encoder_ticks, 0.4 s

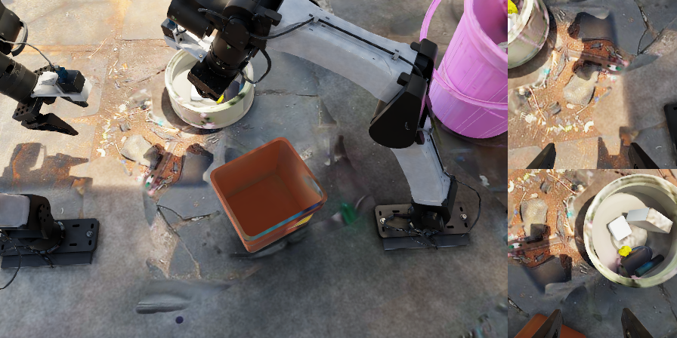R joints 63 126 134 -77 4 8, 237 39 207, 24 30 -92, 81 -59 1, 52. L joints -3 77 67 -83 31 97, 194 303 173, -9 -50 -86, -99 17 0, 62. Camera -200 -17 781, 40 -3 -92, -5 -100 1
2766,3477,3576,1176,2097,2136,52,2009,2928,2807,1101,2395,3157,62

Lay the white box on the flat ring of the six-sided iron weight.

2674,3552,3579,1256,1988,1917,51,2009,2928,2807,1101,2395,3157,62
